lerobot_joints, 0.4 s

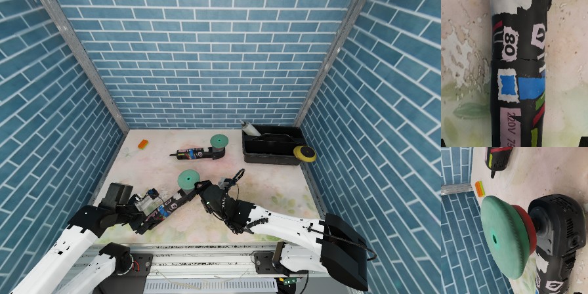R joints 61 77 42 3 16 99, 237 16 163, 64 58 -50, -38 -34 -86, 70. L joints -13 44 35 -57 13 30, 167 228 105, 33 -30 -89, -72 -70 -3, 93. Camera -55 -56 798, 64 -2 -77, -1 -100 1
{"right_j1.pos": 60.7, "right_j2.pos": 76.9, "right_j3.pos": 42.1, "right_j4.pos": 3.3, "right_j5.pos": 16.1, "right_j6.pos": 99.4, "right_grip.pos": 76, "left_j1.pos": -12.9, "left_j2.pos": 44.4, "left_j3.pos": 35.1, "left_j4.pos": -56.5, "left_j5.pos": 12.6, "left_j6.pos": 30.1, "left_grip.pos": 100}

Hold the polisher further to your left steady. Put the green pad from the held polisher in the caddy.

{"right_j1.pos": 59.2, "right_j2.pos": 83.1, "right_j3.pos": 44.0, "right_j4.pos": 7.7, "right_j5.pos": 14.8, "right_j6.pos": 98.7, "right_grip.pos": 67, "left_j1.pos": -16.0, "left_j2.pos": 47.8, "left_j3.pos": 29.2, "left_j4.pos": -47.6, "left_j5.pos": 12.3, "left_j6.pos": 27.7, "left_grip.pos": 92}
